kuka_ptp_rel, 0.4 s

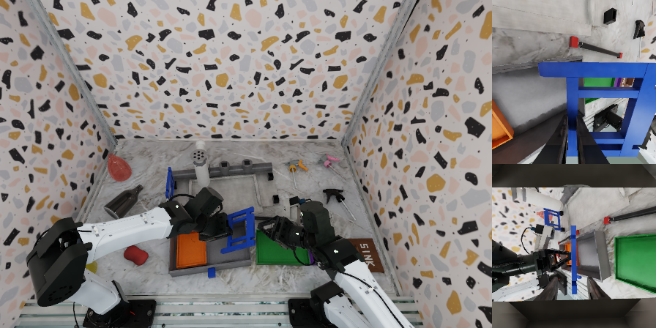R joints 22 41 32 -29 -31 52, 192 -131 184, 43 73 -53, -2 -58 -82, 44. L joints -50 90 57 -25 14 -57, 215 -15 113, 15 -55 -83, 0 -83 55, 12. Camera -128 -58 873, 64 -2 -77, -1 -100 1

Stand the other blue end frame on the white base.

R: PTP_REL {A1 5.45, A2 6.09, A3 -3.13, A4 10.81, A5 4.25, A6 3.70}
R: GRIP(43.7)
L: PTP_REL {A1 0.00, A2 0.01, A3 -0.03, A4 0.22, A5 0.16, A6 0.08}
L: GRIP(0.0)
